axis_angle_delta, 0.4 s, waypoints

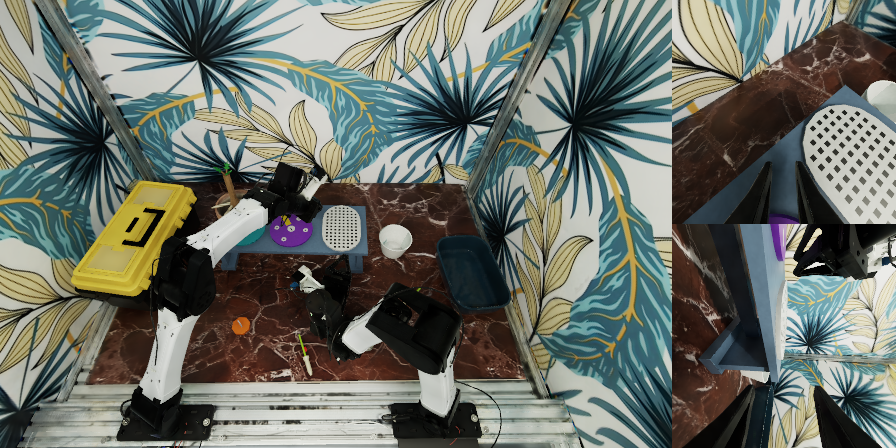R 340 -96 134, 96 -28 -7, 7 -2 100, 59. L 536 -19 152, 55 -49 -68, -66 -75 0, 21. Camera -115 -56 882, 62 -2 -78, -1 -100 2

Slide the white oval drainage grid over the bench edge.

right gripper: 6.0
left position: -0.2 -0.2 -1.8; rotation: -0.86 -0.51 -0.02 0.4; gripper: 2.0
